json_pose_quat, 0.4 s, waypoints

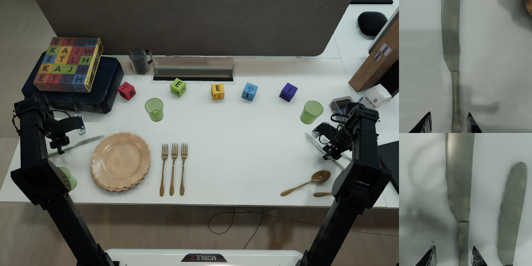R 417 -472 34, -7 -4 -100, 63 -78 -1, 28. L 425 525 72, 8 4 -100, -90 -42 -9, 28. Camera -2 4 958, 47 2 -88, 3 -100 -1
{"right": {"position": [0.417, -0.472, 0.034], "rotation": [0.008, 0.942, 0.334, -0.041], "gripper": 0.028}, "left": {"position": [0.425, 0.525, 0.072], "rotation": [0.039, -0.843, 0.535, -0.021], "gripper": 0.028}}

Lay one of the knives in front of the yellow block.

{"right": {"position": [0.421, -0.475, 0.010], "rotation": [0.018, 0.942, 0.334, -0.029]}, "left": {"rotation": [0.038, -0.843, 0.536, -0.020]}}
